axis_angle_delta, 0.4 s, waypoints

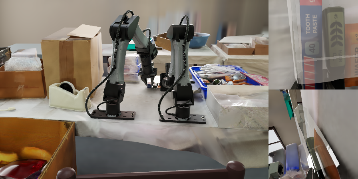R 373 -63 38, 90 28 -34, -36 3 -93, 1. L 371 11 30, 30 -11 -95, -15 -99 7, 34. Camera -990 -52 517, 93 10 -36, 11 -99 0

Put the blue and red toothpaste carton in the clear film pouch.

right gripper: 0.0
left position: -1.9 0.5 0.4; rotation: 0.97 0.18 -0.14 0.2; gripper: 3.5
